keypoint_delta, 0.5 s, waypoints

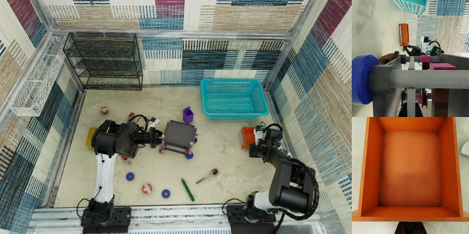R 406 949 471, 3 86 51, 100 -2 -2, 11. L -25 906 509, 100 2 5, 2 -100 2, 6. Camera 982, 1 82 57, 100 -1 0

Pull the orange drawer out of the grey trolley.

R499515504497491512476493515 L499500501501507505500496505
